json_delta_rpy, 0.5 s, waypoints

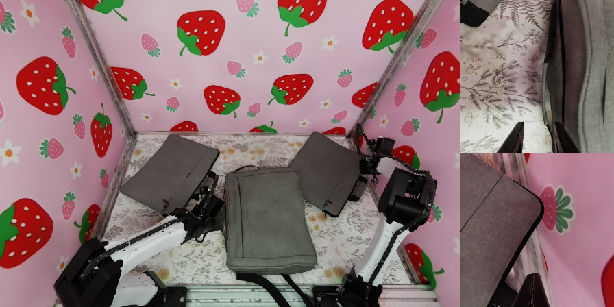R 493 -565 66, 47 -42 -78, -21 -91 37, 0. L 240 125 84, 46 -21 -86, 3 -97 25, 28. Camera -115 84 879, 65 -2 -76, -1 -100 2

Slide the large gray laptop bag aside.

{"right": {"position": {"x": 13.2, "y": -21.9, "z": -27.3}, "rotation": {"roll": 0.0, "pitch": -0.1, "yaw": 0.0}}, "left": {"position": {"x": 19.2, "y": -13.3, "z": -47.4}, "rotation": {"roll": -0.1, "pitch": 0.2, "yaw": 0.4}}}
